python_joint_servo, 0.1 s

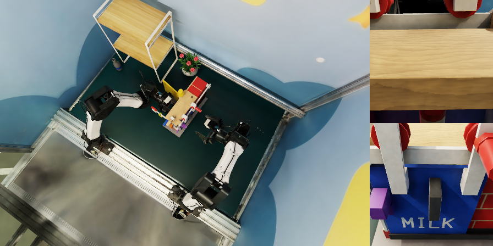R joints -4 112 85 -64 -72 -91, 375 -171 174, 6 94 -34, 100 -6 1, 91. L joints -20 127 65 62 73 1, 378 -13 135, -8 -100 1, -100 8 -1, 41. Camera 183 -180 1007, 18 11 -98, 53 -84 1
right.servo_j([-0.062, 1.958, 1.484, -1.111, -1.251, -1.594])
right.gripper.move(0.091)
left.servo_j([-0.357, 2.208, 1.131, 1.075, 1.270, 0.019])
left.gripper.move(0.041)

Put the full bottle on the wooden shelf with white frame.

right.gripper.move(0.092)
left.servo_j([-0.383, 2.216, 1.148, 1.046, 1.227, 0.031])
left.gripper.move(0.042)
